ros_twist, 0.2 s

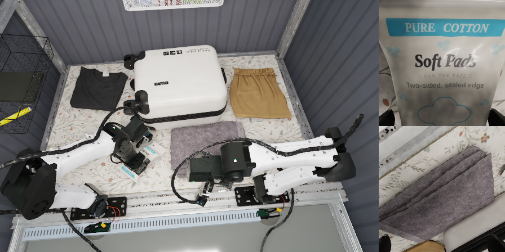R 67 -106 150, 37 12 -92, 45 85 29, 93. L 157 174 35, 5 -2 -100, -65 -76 -2, 92. Camera -182 -21 878, 50 -3 -86, -8 -100 -1

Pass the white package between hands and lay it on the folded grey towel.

right_twist: {linear: {x: 0.003, y: 0.000, z: 0.000}, angular: {x: 0.00, y: 0.00, z: 0.00}}
right_gripper: {position: 0.093}
left_twist: {linear: {x: -0.005, y: 0.000, z: -0.032}, angular: {x: 0.00, y: 0.00, z: 0.00}}
left_gripper: {position: 0.093}
